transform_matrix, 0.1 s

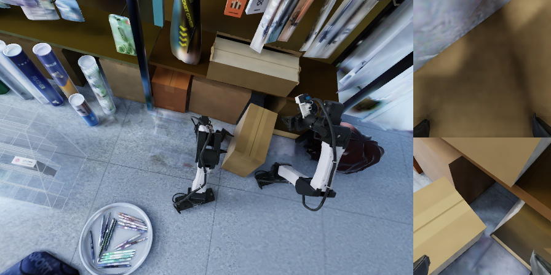R 200 -237 396, 74 11 -66, 21 -97 8, 91. L 234 -26 79, -33 -87 -38, 63 -50 60, 92. Camera -118 380 1186, 34 -24 -91, -29 -95 15
right matrix: 0.638 0.212 0.741 0.200 0.202 -0.974 0.105 -0.237 0.744 0.082 -0.664 0.396; gripper: 0.091
left matrix: 0.705 0.628 -0.329 0.234 0.040 -0.499 -0.866 -0.026 -0.708 0.598 -0.377 0.079; gripper: 0.092

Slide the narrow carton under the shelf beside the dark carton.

right matrix: 0.636 0.212 0.742 0.200 0.202 -0.974 0.105 -0.237 0.745 0.083 -0.662 0.396; gripper: 0.092
left matrix: 0.747 0.597 -0.293 0.233 0.080 -0.518 -0.851 -0.013 -0.660 0.613 -0.435 0.085
